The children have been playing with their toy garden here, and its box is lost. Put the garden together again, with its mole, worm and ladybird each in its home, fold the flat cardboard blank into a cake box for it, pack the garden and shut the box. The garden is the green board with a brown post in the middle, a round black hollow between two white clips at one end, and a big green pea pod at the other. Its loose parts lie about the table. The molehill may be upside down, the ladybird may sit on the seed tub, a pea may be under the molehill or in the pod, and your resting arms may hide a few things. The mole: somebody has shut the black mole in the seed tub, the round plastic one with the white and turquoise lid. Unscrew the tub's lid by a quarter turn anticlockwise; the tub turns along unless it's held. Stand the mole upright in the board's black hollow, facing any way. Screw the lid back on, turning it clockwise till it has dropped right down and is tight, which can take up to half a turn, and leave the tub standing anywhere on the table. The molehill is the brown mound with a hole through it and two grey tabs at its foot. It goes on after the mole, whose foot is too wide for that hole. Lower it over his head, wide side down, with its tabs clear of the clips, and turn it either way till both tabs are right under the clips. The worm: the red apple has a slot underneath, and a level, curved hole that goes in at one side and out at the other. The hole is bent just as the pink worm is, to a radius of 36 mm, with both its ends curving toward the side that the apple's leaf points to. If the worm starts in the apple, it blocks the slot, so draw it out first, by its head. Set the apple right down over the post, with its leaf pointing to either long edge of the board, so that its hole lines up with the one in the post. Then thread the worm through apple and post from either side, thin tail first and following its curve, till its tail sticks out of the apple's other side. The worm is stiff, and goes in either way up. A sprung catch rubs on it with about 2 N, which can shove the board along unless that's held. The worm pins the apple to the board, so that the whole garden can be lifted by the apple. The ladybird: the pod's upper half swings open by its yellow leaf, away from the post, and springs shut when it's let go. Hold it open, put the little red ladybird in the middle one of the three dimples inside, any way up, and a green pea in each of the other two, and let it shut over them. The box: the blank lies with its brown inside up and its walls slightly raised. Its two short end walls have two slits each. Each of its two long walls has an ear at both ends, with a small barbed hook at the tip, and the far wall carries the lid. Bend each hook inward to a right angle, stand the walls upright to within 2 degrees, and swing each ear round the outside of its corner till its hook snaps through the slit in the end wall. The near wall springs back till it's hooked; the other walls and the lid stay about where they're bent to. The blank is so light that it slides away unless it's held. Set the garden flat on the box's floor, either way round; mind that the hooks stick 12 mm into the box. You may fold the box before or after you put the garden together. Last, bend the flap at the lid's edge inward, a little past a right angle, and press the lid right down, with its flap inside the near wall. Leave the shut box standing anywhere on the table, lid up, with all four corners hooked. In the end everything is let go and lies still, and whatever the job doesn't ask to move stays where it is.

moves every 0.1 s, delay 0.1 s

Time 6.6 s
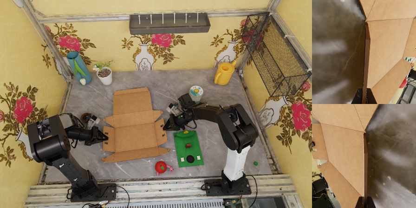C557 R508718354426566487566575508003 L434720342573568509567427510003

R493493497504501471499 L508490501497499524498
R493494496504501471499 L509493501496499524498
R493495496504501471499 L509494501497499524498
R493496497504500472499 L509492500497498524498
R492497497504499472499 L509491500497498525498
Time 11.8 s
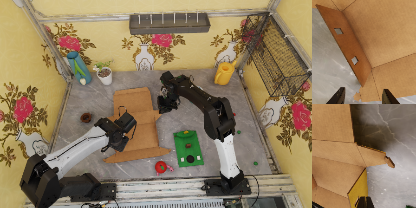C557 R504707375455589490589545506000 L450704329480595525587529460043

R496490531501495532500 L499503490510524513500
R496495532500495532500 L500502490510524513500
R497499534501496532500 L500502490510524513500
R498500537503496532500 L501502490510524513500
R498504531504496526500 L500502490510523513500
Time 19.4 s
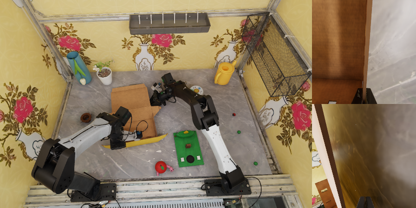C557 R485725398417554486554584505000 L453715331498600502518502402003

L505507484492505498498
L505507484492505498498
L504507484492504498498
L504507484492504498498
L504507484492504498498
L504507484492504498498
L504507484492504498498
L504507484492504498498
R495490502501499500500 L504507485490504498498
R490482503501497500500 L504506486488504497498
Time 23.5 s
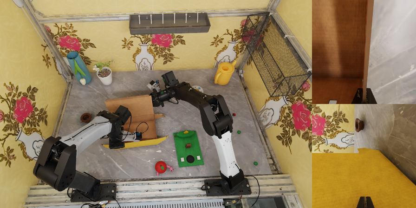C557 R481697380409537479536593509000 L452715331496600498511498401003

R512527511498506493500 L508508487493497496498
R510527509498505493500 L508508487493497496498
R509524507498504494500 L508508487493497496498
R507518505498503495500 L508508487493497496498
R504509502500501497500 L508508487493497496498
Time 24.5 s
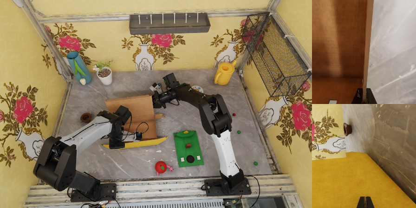C557 R484705382411543482543590505000 L452715331496600498510499401003

R499496500 L508507487493497496498
R499496500 L508507487493497496498
R499496500 L508508487493497495498
R499496500 L508507487493497495498
R499496501 L508507487493497495498
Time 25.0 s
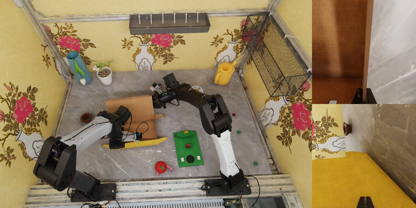C557 R484705382411543482543590505000 L452715331496600498510499401003

R513498504500501501500 L508507487493497495498
R527499507500502501500 L508508487493497495498
R540501508500503501500 L508507487493497495498
R548501507499503501500 L508507487493497495498
R543498503500502501500 L508507487493497495498
R535496494499502496500 L508507487493497495498
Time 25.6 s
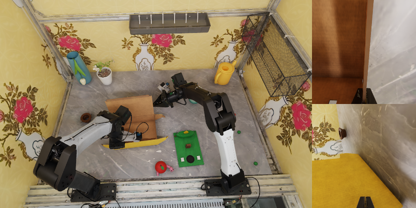C557 R496708387411544487544590502000 L452715331496600498510499401003

R530498485498502490500 L508508487493497495498
R524500477496504484500 L508507487493497495498
R521503476496505479500 L508507487493497495498
R520507477495507476500 L508507487493497495498
R518510478495507476500 L508507487493497495498
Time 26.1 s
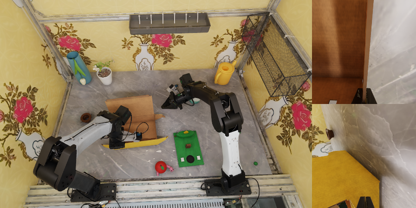C557 R508710383419558489559581496000 L452715331496600498510499401003

R513509480495506480500 L508507487493497495498
R512508482495505483500 L508508487493497495498
R511506485495505485500 L508507487493497495498
R511504486496505486500 L508507487493497495498
R509502487496505487500 L508507487493497495498
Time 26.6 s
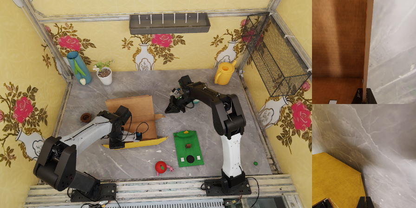C557 R512715378431572490572568491000 L452715331496600498510499401003

R508500487497505489500 L508507487493497495498
R508500488497505490500 L508507487493497495498
R508500487497505490500 L508507488493497496498
R507499489497504491500 L508507487493497496498
R505497491498503493500 L508507488493497495498
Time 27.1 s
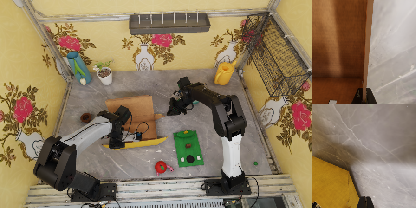C557 R514717376439579490579559486000 L452715331496600498510499401003

R503495493499502496500 L508507488493497495498
R502494494499502497500 L508507487493497496498
R501493494499502498500 L508507488493497495498
R501493494 L508507488493497495498
R501494495 L508507488493497495498
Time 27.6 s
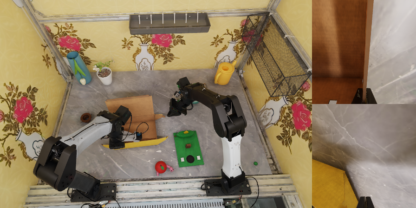C557 R515717375442581490581556485000 L452715331496600498510499401003

R501497496 L508507488493497496498
R501501498 L508507488493497496498
R501502499 L508507488493497495498
L508507487493497495498
L508507488493497496498
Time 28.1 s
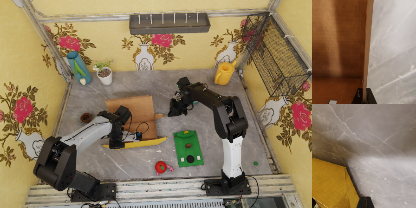C557 R515716373443582490582555483000 L452715331496600498510499401003

L508507488493497496498
L508507488493497495498
R493498495500501500500 L508507488493497495498
R488496490500503500500 L508507488493497495498
R485495488501503500500 L508507487493497496498
R487492493502503501500 L508507487493497496498
R489492501503503501500 L508507488493497496498
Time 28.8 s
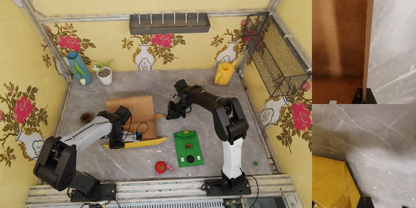C557 R512716369444582489582554482000 L452715331496600498510499401003

R491495503503503501500 L508507488493497495498
R491498502502502501500 L508507488493497495498
R490498501 L508507488493497495498
R489496502503501501500 L508507487493497496498
R488495502503501502500 L508507487493497496498
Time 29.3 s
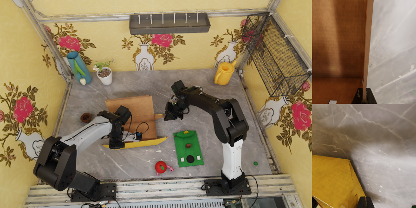C557 R510715367445583490582553479000 L452715331496600498510499401003

R489495503504500502500 L508507488493497495498
R492495505504500502500 L508507487493497495498
R495495506504500502500 L508507488493497496498
R497495506503501502500 L508507488493497496498
R497495506503500502500 L508507488493497495498
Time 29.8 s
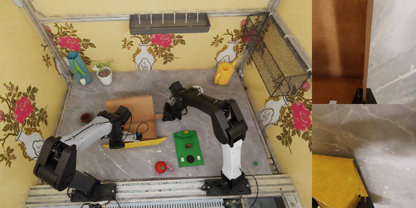C557 R507716366445583490582553480000 L452715331496600498510499401003

R497495506503500502500 L508507488493497495498
R497495505503500502500 L508507487493497496498
R497495504503500502500 L508507488493497495498
R498496503 L508507488493497496498
R499497502 L508507487493497496498
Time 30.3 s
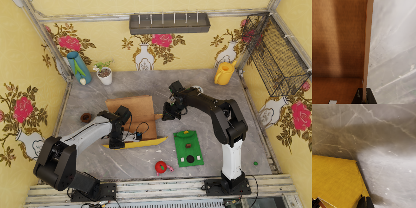C557 R507715368444582492582554481000 L452715331496600498510499401003

L508507488493497495498
R500502499 L508507488493497495498
R500502499 L508507487493497496498
R500502499 L508507488493497496498
R500502499 L508507488493497495498
L508507488493497495498
R500502499 L508507488493497496498
L508507488493497496498
L508507488493497495498
R512501504 L508507488493497495498
R524501509 L508507487493497495498
R514501520 L508507488493497496498
R502501530 L508507487493497496498
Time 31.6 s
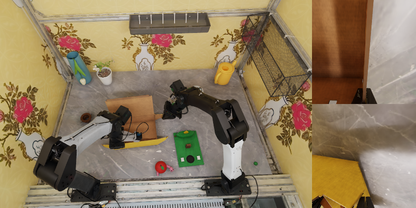C557 R509714370443582494581556481000 L452715331496600498510499401003

R487502532 L508507488493497495498
R483506507497497499500 L508507488493497495498
R484510480495497498500 L508507488493497495498
R487509465495498498500 L508507487493497495498
R490506464496499498500 L508507487493497495498
